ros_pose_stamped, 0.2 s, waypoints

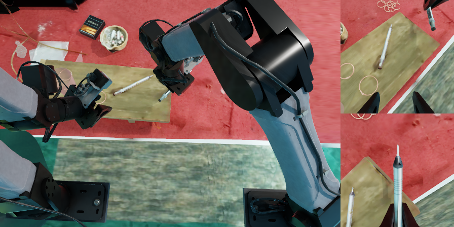R 337 12 168, 10 -4 -99, -67 -74 -4, 12. L 254 214 215, 42 -44 -80, -72 -70 1, 48. Camera 35 1 848, 29 3 -96, 4 -100 -2
right_pose: {position: {x: 0.3371, y: 0.0120, z: 0.1682}, orientation: {x: 0.932, y: -0.359, z: 0.054, w: 0.001}}
right_gripper: {position: 0.0116}
left_pose: {position: {x: 0.2538, y: 0.2140, z: 0.2150}, orientation: {x: 0.873, y: -0.369, z: 0.292, w: 0.129}}
left_gripper: {position: 0.0480}

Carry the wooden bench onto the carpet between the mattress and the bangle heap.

right_pose: {position: {x: 0.3247, y: 0.0307, z: 0.1603}, orientation: {x: 0.916, y: -0.399, z: 0.040, w: 0.014}}
right_gripper: {position: 0.0000}
left_pose: {position: {x: 0.2323, y: 0.2534, z: 0.2144}, orientation: {x: 0.886, y: -0.346, z: 0.287, w: 0.115}}
left_gripper: {position: 0.0536}
